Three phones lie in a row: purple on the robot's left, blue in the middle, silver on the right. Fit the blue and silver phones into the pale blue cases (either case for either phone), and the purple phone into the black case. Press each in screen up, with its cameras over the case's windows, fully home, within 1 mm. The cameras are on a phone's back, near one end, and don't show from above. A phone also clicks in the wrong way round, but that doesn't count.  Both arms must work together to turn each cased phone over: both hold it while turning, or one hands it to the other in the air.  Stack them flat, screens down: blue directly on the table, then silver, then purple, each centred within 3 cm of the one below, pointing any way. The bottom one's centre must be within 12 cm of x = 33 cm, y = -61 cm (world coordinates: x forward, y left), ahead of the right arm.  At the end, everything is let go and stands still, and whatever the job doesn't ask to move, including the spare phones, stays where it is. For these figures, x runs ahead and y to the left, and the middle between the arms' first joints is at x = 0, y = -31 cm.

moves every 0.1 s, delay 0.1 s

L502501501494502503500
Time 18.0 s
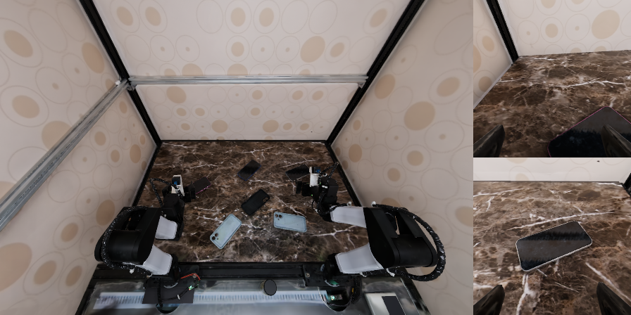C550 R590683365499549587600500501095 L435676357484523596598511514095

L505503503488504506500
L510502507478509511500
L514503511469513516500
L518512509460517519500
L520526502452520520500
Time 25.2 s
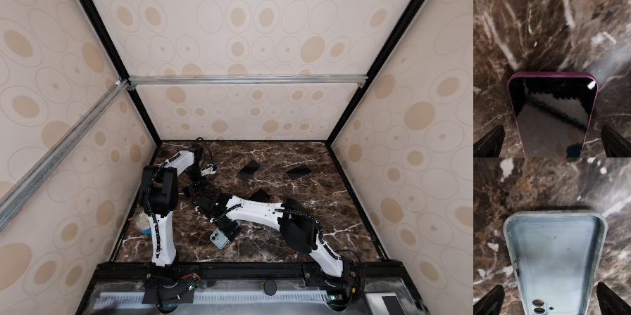C550 R489697310500600498575498434095 L452697366498600500558501419095

R504506499 L500508499
R504506500 L500508499
R503506500 L500508499
R503505500 L500506499
R501502500 L500503500
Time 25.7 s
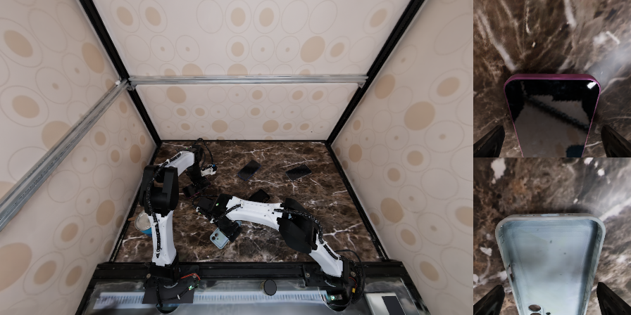C550 R489698309501600498575497434095 L452698366498600499558500419095

hold
hold
hold
hold
hold
R500500501501500500469
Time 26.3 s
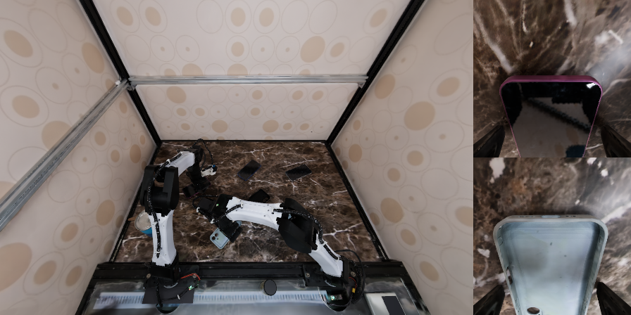C550 R490699309501600498576497435095 L452699366498600498558500419095

R500500501501500500469
R500499501500500500483
R500499500500500500490
R500499500500500500490
R500499500500500500490
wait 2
R500488500500499500490
R500477500
R501474500500485500490
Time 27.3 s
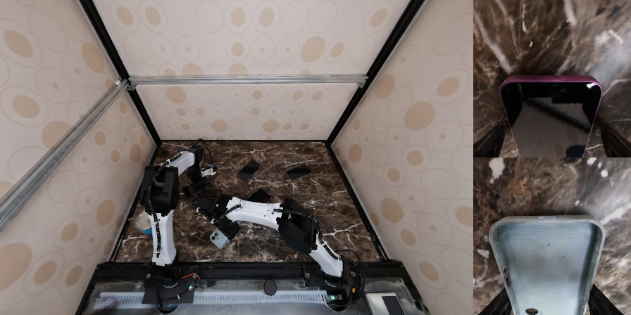C550 R490698309502600497576496435074 L452699366498600498558500419095

R499472501501471501490
R500478501500460501490
R500481501500454502490
R499483501500451503490
R498485502500449503490
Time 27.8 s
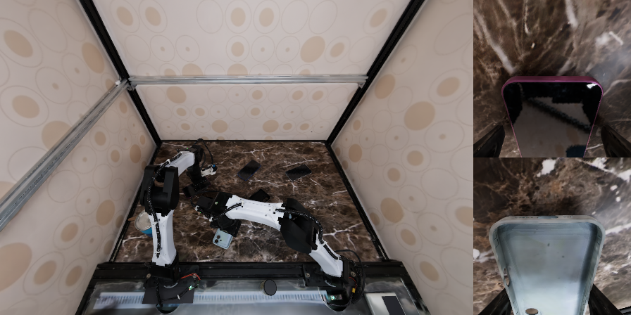C550 R490695309505600497596495473074 L452699366498600499558500419095

R498485502500448503490
R498485502500448504490
R498484503500448504490
R498484503500448504490
R498484502500448504490
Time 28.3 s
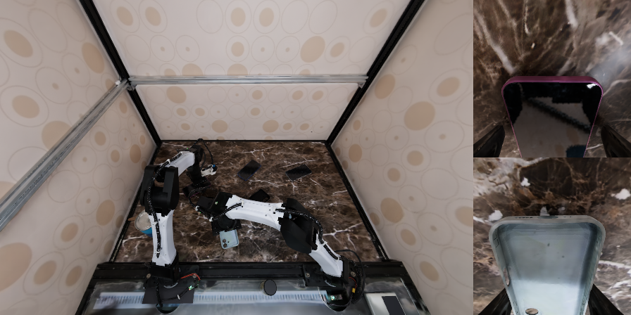C550 R491695308506600498594495534074 L452699366498600499558500419095

R498484502500448504490
R498485502500450504490
R499487502500451504490
R498495501500461504490
R498503501500470504490
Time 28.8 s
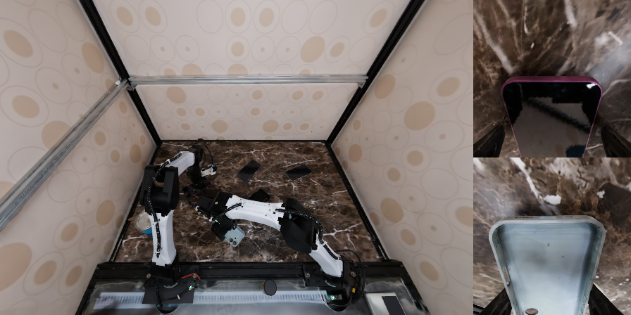C550 R492696308507600499559497581074 L452699366498600498558500419095

R496505501500482505490
R494506502500490506490
R492502502500495506490
R492501501499497506490
R492500500499498505490
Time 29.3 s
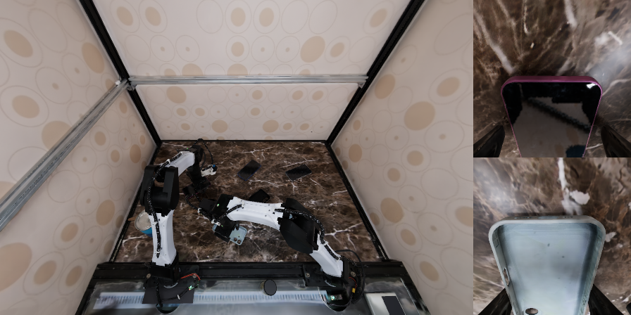C550 R493699308506600501546496589074 L452699366498600498558500419095

R493500500499499505490
R493500499499499504522
R494499499499500504522
R494498499498500504515
R496497499498500502500
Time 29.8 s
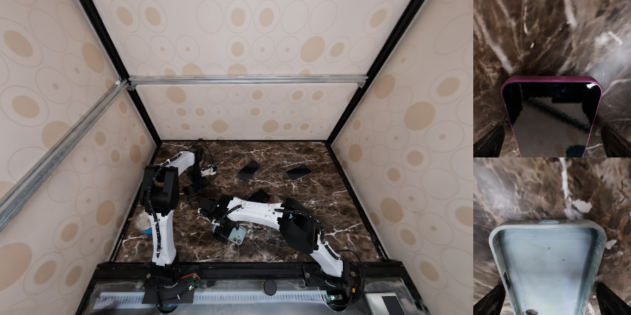C550 R492699308504600502545497589094 L452699366498600498558500419095

R498485499
R500472499
R515462513500511501500 L500500500500500500460
R531456526501521502500 L500500500500500500460
R552463541501533502500 L500500500500500500460
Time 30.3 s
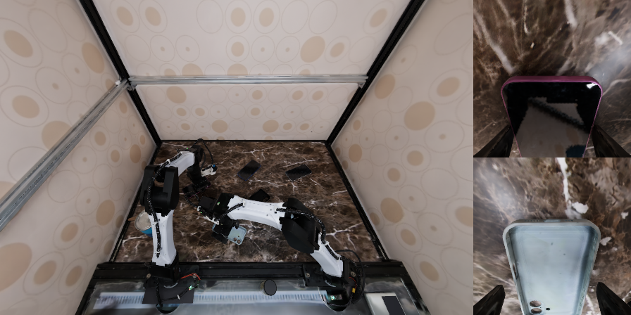C550 R493693310501600500549499587094 L452699366498600498558500419071

R567474550501542501500 L500500500500500500460
R571487552500546500500 L500488500500500500460
R568493551501547501500 L500477500500500500460
R563493551502546502500 L518464494
R561491552503546503500 L536456487501499500490
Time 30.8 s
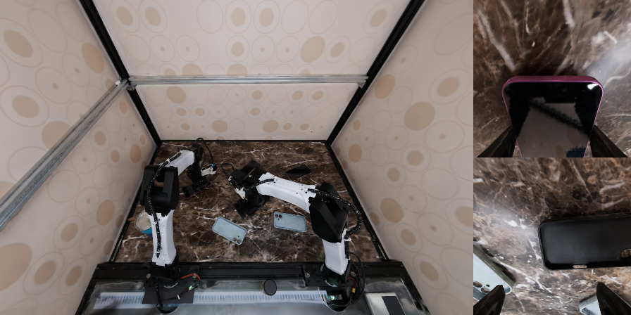C550 R522688332502600498588499547094 L452696367498600498558499419071

R560490553504546503500 L558459477501497500490
R562491553504547503500 L576460471502496500490
R563492551503547503500 L582463470503494500490
R563492551503547503500 L580466471504492499490
R562491553503546502500 L576468472504490499490
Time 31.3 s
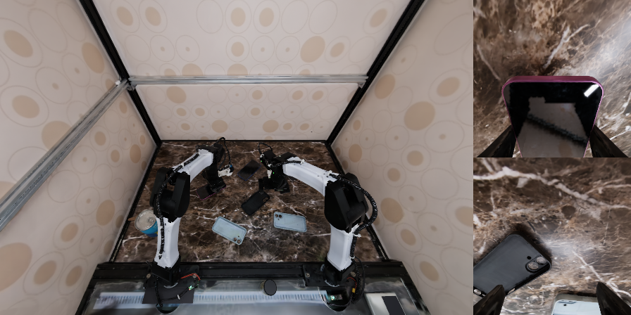C550 R550687354499600501599501488094 L480688357497600495556498417071

R560491556504546502500 L574470472503489499490
R561496555502546502500 L575472472503488499490
R564501550499547502500 L575479470501489500490
R562501547498545502500 L565489470498489502490
R559500544498544502500 L555492472497490502490
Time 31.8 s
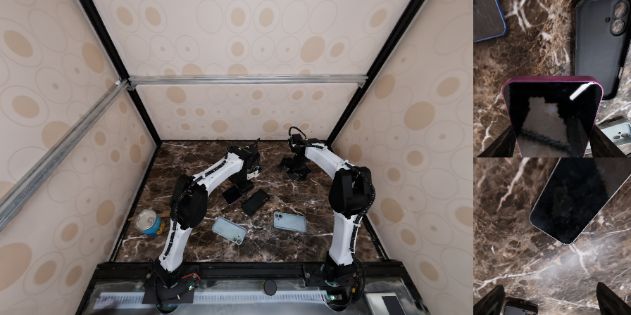C550 R577684378498600509576507435094 L514679347500600501559501420071

R549500535498538502500 L536493479498490503490
R540501526497533502500 L522492484499491502490
R527503514496524501500 L507493490499493503490
R518503507495518501500 L500494494500495502490
R508504499495512501500 L498496496500496502490
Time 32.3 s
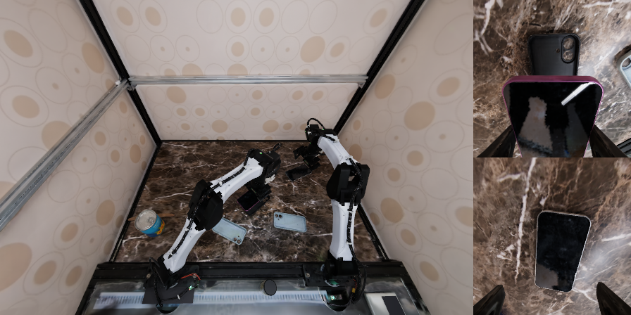C550 R594683392500599511546510412094 L525678342498600498564500423071

R503504497496507500500 L498497497500497501490
R501504495496505500500 L499497497
R500503497497503500500 L500497497
R501503498498503500500 L500497498
R500503499498503500500 L499497499
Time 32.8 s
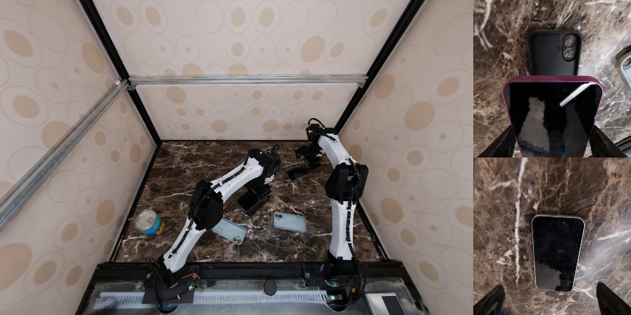C550 R595683391499600508543508410094 L524678341498600498566500425071

R501503499 L499497499
R500503499 L500497499
R501502499 L500497499
L500497499
L500497500
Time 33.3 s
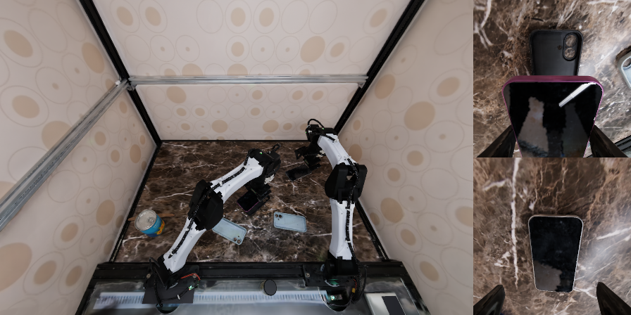C550 R595684391499600507541506409094 L524678341497600497567500426071

L500497499
L500497500
L500497500
L500497500
L507508505502501499490
L515519511504501498490
L521535515504501498490
L525551518503502499490
L519556516
L514552512
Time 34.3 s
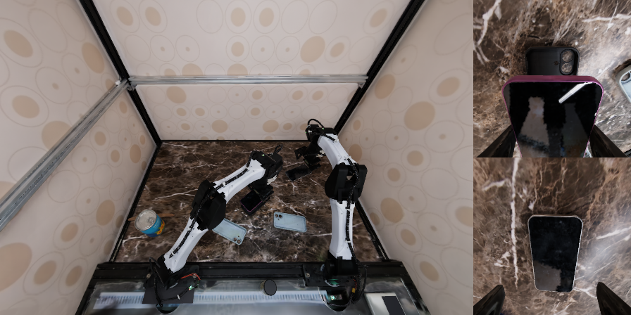C550 R595684391499600507541506409094 L529686344499600499566500425071

L506536507500500501490
L501527502499500501490
L499523501
L499519501
L501515503
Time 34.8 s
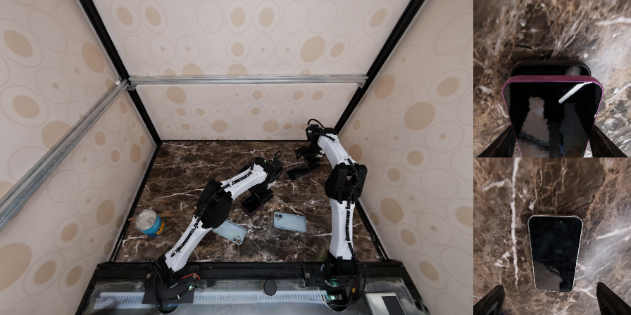C550 R595684391499600507541506409094 L530693344498600499566500425071

L501514503
L501514502
L501514502
L500514502
L499512501
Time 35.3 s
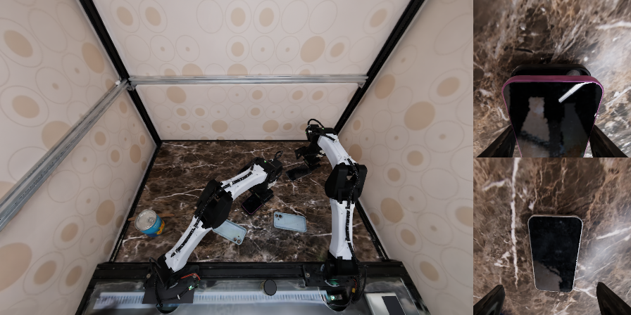C550 R595684391499600507541506409094 L530694345499600499566500425071

L499508500
L499503499
hold
hold
L500497500
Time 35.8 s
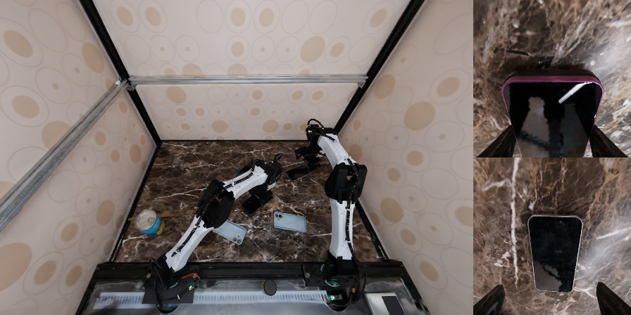C550 R595684391499600507541506409094 L530697345497600498566500425071

L500497500
L500497500
L500497500
L500497500
L500497500
L500497500
L500497500501500500516
L500497500501500500516
L500498500500500500514
L500498501
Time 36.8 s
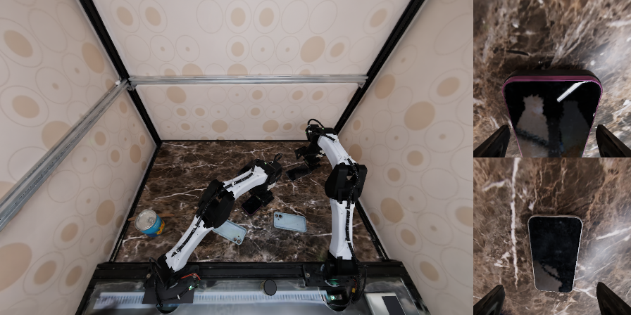C550 R595684391500600507540506409094 L530697345497600498566500425085

L500498501
L501498500
L501498501
L501498501
L500489500
L498481498
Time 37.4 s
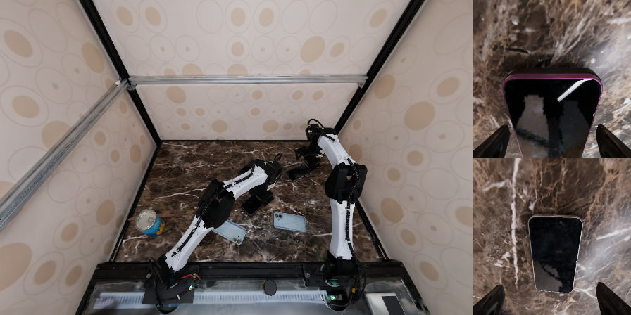C550 R595684391500600507540506409094 L530696344497600497566500425085

L493480495
L489482491
L490486492
L494493495
L499499499501500500474
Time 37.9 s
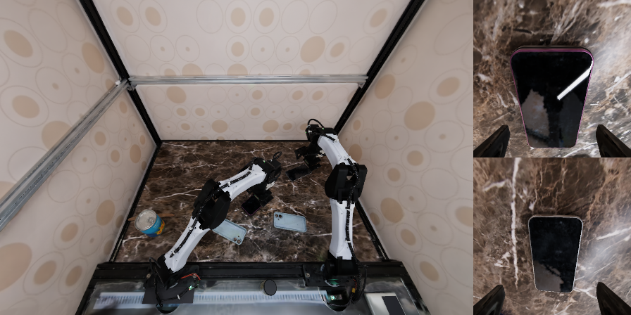C550 R595684391500600507540506409094 L527691342497600498566500425085

L499503499501500500475
L502509502502500499472
L504516505503500498485
L505517506503500497492
L505517506503500497500
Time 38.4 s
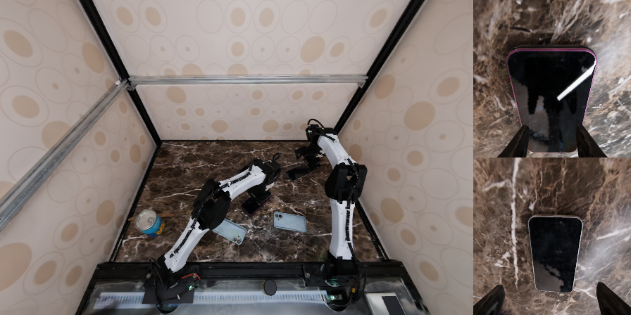C550 R595684391500600507540506409094 L527693342497600498566500425047

L501515502501500499500
L498514499500500501500
L498511498
L498511498
L497510498
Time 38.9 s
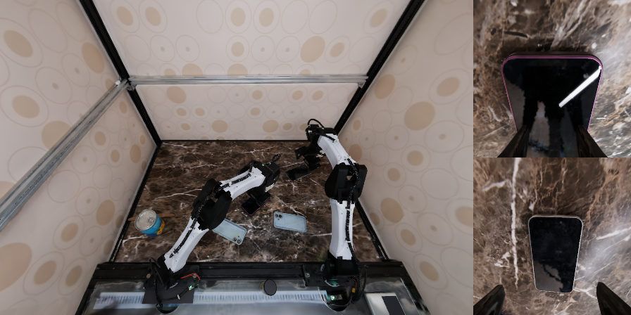C550 R595684391500600507540506409094 L528696343499600499566500425047

L497510499
L497510499
L497510499
L497509499
L498507499
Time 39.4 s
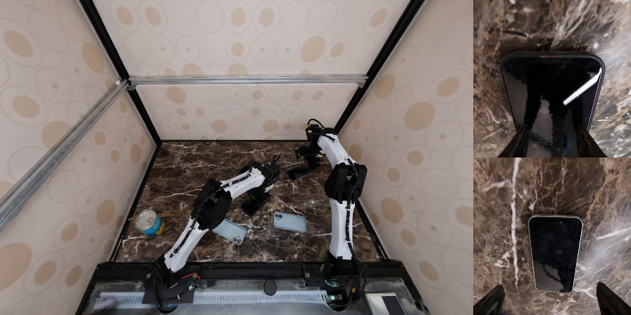C550 R595684391500600507540506409094 L527697342498600499566500425047

L499505499
L499505500
L498505500
L498505500
L499505500
L499505499
L499504500
L499504500
L499504500
L499504500
L499492500
L499480500
L497465514502499497500
L495450529505498493500
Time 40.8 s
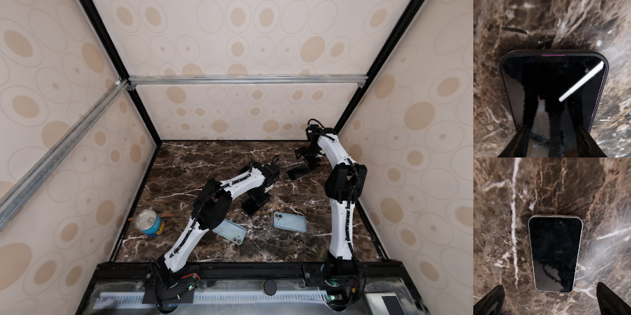C550 R595684391500600507540506409094 L527697343497600499566501425047

L494453554510496485500
L489464574514494480500
L488475584517494477540
L495476588521495475540
L504476577522498477529
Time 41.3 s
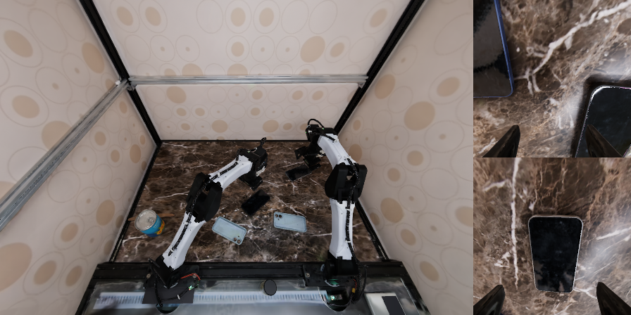C550 R595684391500600507540506409094 L518691369511598514574501433085

L510476568521500479509
L513479550517502483505
L514482537513503486500
L515479523510504489500
L513477516508503491500
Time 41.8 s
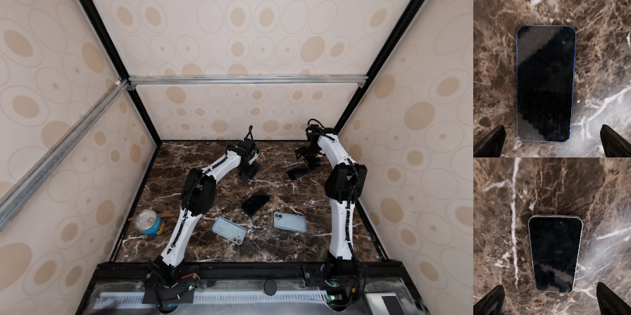C550 R595684391500600507540506409094 L518691385523593530576502435094

L511477512506503492500
L509478510505503493500
L509479509505503493500
L509479509505502493500
L508480508504502494500
